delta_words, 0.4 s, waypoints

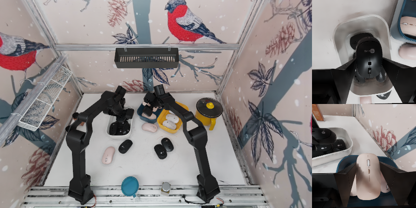R -61 751 656, -59 64 50, 47 -23 85, 51. L -234 778 566, -1 98 22, 98 5 -19, 55. Camera 878, 0 76 65, 100 0 0

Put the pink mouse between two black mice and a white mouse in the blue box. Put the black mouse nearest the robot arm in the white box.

R right 12 up 2 away 36 tipaway 4 ccw 1 tipleft 2 close 10 L right 22 down 4 away 35 tipaway 3 ccw 11 tipright 1 close 11
